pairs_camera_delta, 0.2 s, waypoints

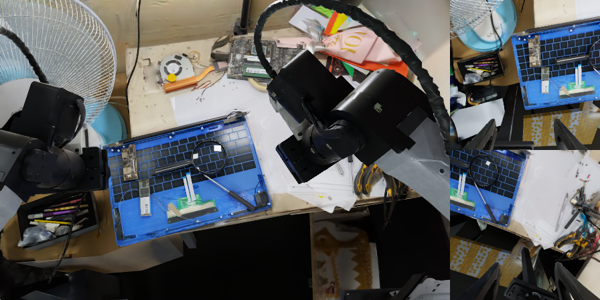R 130 6 622, -4 15 99, 84 -53 11, 59. L -235 42 666, 1 14 99, 100 -8 0, 63. Camera 810, 0 -36 -93

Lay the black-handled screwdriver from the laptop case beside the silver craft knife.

R: position x=-22 y=+16 z=+31 rotation rx=-1.8 ry=-0.1 rz=-4.5 grip=-4 | L: position x=+14 y=+12 z=+22 rotation rx=-2.8 ry=-0.8 rz=-1.7 grip=-3
